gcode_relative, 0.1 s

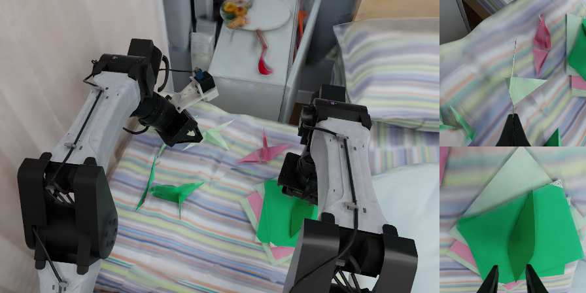R 439 -153 58, 4 2 -100, -20 -98 -3, 32. L 538 68 62, 17 -56 -81, -74 -61 27, 2. Camera 103 -55 701, 55 9 -83, 17 -99 0

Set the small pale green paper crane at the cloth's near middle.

T1 G91 G1 X14.7 Y11.0 Z-2.1 A0.6 B-4.4 C3.3 S31.2
T2 G91 G1 X-24.4 Y-4.9 Z3.7 A0.1 B-0.2 C0.2 S0.6
